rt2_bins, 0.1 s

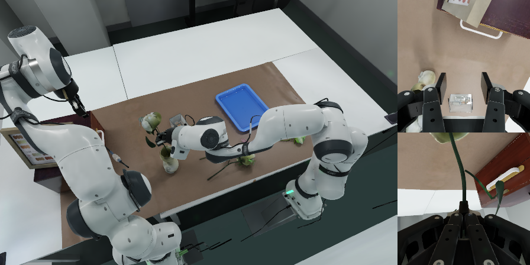R 399 246 308, 61 45 -65, -45 87 19, 2. L 515 501 465, -1 0 -100, 98 21 -1, 49. Camera -121 250 1150, 48 -18 -86, -35 -94 0

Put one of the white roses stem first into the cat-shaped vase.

0 127 128 120 129 126 129 255 128 128 128 128 128 128 113
